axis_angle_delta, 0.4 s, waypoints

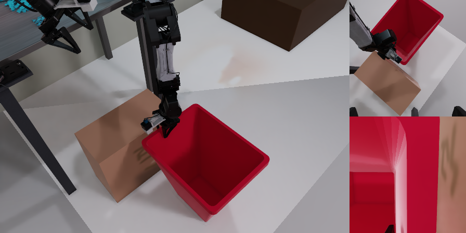R -295 -91 -368, -8 33 -94, 100 -3 -9, 31. L -246 88 169, -40 -36 -84, -61 79 -5, 95. Camera -890 336 604, 49 -41 -77, -68 -73 -5

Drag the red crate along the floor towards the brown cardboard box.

right position: -0.2 -0.4 -0.1; rotation: -0.85 0.40 0.35 1.5; gripper: 6.8
left position: 0.0 0.0 0.0; rotation: -0.68 0.71 0.17 0.1
